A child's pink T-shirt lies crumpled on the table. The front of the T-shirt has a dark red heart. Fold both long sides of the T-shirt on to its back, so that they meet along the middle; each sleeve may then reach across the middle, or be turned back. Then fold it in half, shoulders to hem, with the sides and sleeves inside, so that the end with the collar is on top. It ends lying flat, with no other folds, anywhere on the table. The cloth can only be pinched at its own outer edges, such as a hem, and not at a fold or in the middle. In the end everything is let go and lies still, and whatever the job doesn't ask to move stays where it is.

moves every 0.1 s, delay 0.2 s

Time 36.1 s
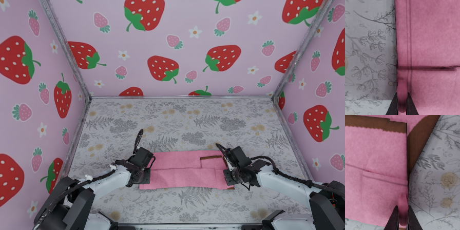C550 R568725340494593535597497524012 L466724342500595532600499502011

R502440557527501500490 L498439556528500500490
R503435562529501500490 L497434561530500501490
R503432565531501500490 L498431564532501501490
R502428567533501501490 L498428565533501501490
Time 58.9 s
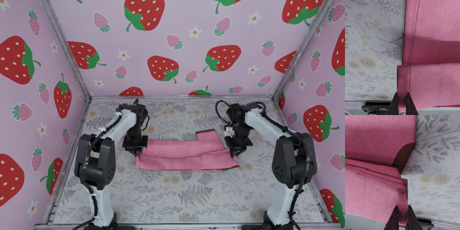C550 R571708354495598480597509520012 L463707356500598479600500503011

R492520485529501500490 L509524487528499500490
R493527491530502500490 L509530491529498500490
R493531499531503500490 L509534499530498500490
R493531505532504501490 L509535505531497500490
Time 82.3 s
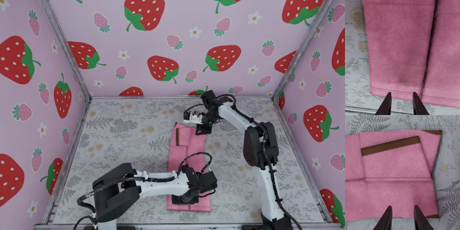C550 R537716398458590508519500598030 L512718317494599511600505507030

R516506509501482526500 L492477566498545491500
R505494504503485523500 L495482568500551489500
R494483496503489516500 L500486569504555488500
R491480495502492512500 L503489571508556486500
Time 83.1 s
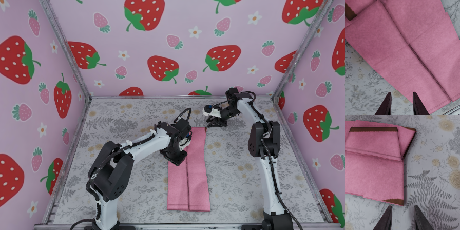C550 R550721411431573502500498600030 L508711356517599501576488436030

R497490495498499503500 L504483573528551485500
R498492497 L504482574531550486500
R499495498 L504481574534547488500
R500498499 L504480574536546489500
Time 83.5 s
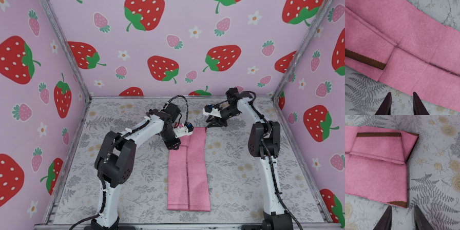C550 R549720409429570499499500600030 L508711377531595504537492407030

L503485574534540491500
L502491573532535492500
L501498567526527494500
L500503559521520495500
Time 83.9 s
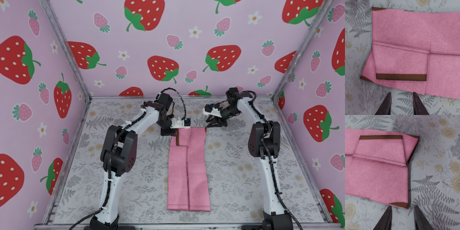C550 R549719409428570499499501600030 L508711397543589513497516401030

L499500545515513495500
L499496533511507496500
L498488521508504496500
L498483515506502496500
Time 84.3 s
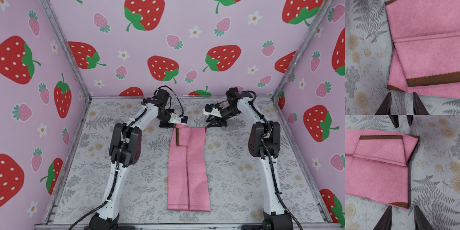C550 R549719409428570499499501600030 L509719412548586517479530407030

L498480513505501496500
L497481512505500496500
L496483512505499497500
L496485510504499497500
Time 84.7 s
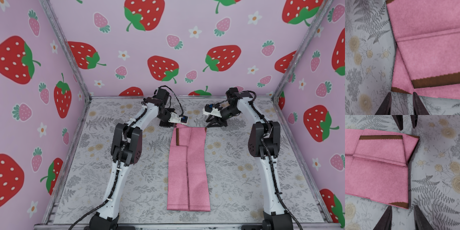C550 R549719409428570499499501600030 L509719414550585517476533408030

L496485510504499497500
L498486509504500497500
L500488507504500498500
L502492503
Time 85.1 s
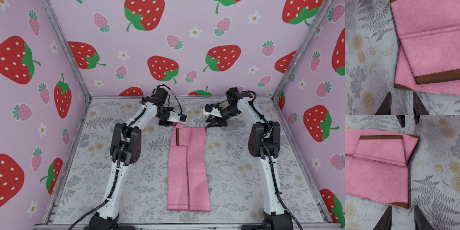C550 R549719409428570499499501600030 L508718415551584519478534409030

L503494501
L502494501
L502495499
L502496499
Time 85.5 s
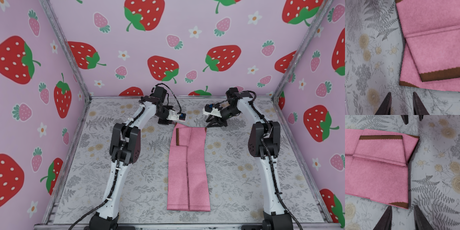C550 R549719409428570499499501600030 L508716417552583520478536409030

L501496499
L500496499
L499496499
L499496499
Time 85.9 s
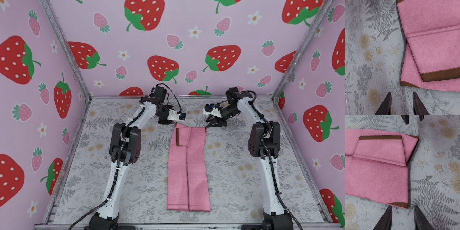C550 R549719409428570499499500600030 L508716417552583521478536409030

L500497499
hold
hold
hold
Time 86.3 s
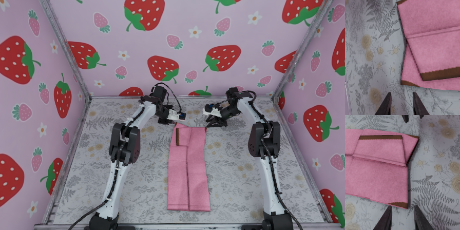C550 R549719409428570499499500600030 L508715417552583521478537410030

hold
R498505501501500497500 L503506502499502499494
R497511501501500494500 L506511504499503498494
R495520502501501492500 L510518506498505497500
R492527501499502490500 L513531506497506496500
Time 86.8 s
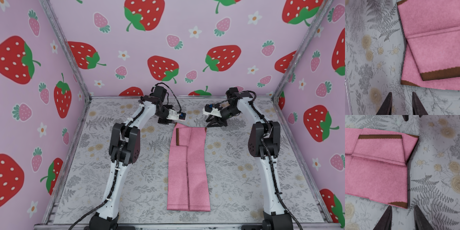C550 R549719409429571500499499600030 L508714417552582522478538410026

R492529499498502492500 L511545501494504498500
R494527500499502495500 L508551495492503500500
R498526499498502497500 L506541496494502501500
R500523499498502498500 L507533498496502500500
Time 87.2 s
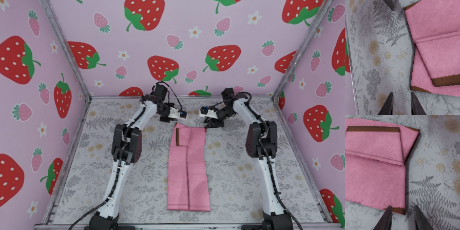C550 R547724410434575501498497600030 L511716420556580521476540412025

R500516501 L507526498497501500500
R500514499 L507523498497501500500
R501512498497501499500 L506522497497501500500
R501512497496501499500 L505523496496501500500
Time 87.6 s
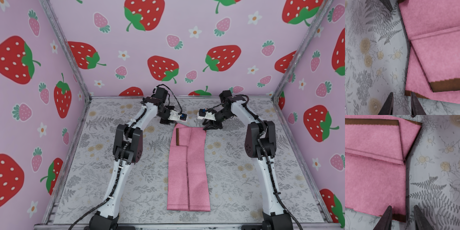C550 R546727410435576502499496600030 L511720420556580520476539411025

R502512496496501499500 L505523496496501500500
R501512496496501499500 L505523496496501500500
R501512496496501499500 L504522496496501500500
R501512496497501499500 L503515497497501500500
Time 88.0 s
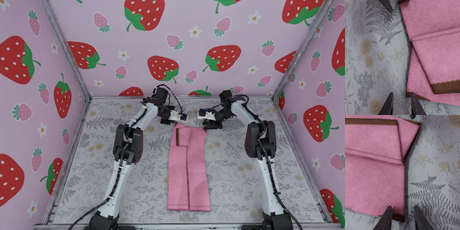C550 R546727411436576502499496600030 L512721420556580520475539411025

R501511497497500499500 L500507499
R501510497 L498507498
R500507498 L497507497498500502500
R501506498 L497507496497499502500
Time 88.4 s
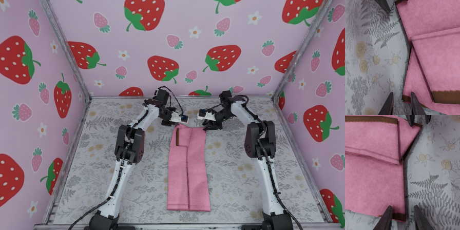C550 R546728410436577502500498600030 L513723420558579519475539411024

R501506498 L497507496497499502500
R501506498 L497506496497499502500
R501506498 L497506497498499502500
R501505498 L497506497
R502505499 L497506498
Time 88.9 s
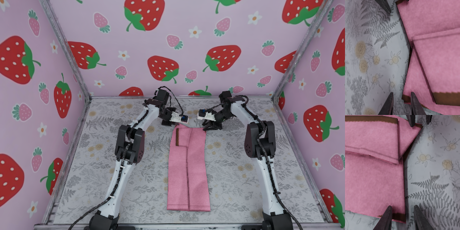C550 R546728410436576501500498600030 L513724420558580518475539411024

R502505499 L497506497
R502505499 L497506497
R502505499 L498505498
R502505499 L498504498
